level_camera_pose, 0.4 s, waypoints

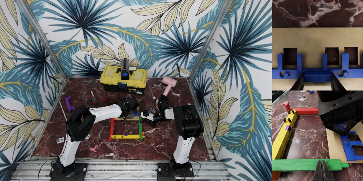R 55 861 401, -88 48 0, -1 -2 100, 0. L -53 871 463, 1 90 43, 100 0 -1, 43. Camera 898, 1 79 62, 100 -2 0
R514715350412548500499498600000 L487718366501590543600500499043

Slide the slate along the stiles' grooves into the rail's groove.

R514717350413550500499499600000 L486718357499591541600501500032
